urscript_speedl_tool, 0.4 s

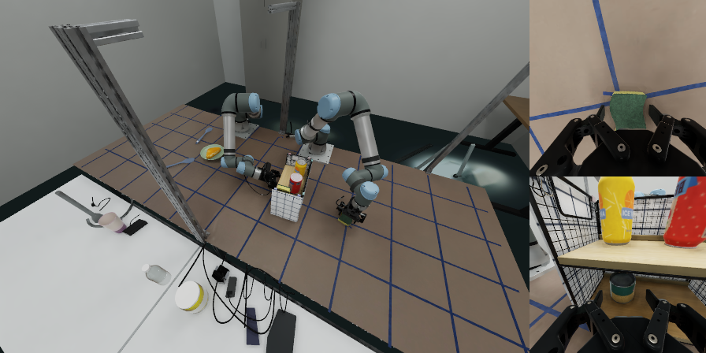R 134 881 742, 93 34 -15, -16 -1 -99, 85. L 493 932 511, 0 100 0, -78 0 62, 88. Camera 955, 0 74 67, 100 -1 0

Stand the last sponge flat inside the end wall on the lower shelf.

speedl(in_tool([0.000, 0.000, 0.000, 0.00, 0.00, 0.00]), a=5) # right
rq_move(9) # right
speedl(in_tool([0.000, 0.000, 0.005, 0.00, 0.00, -0.02]), a=5) # left
rq_move(117) # left
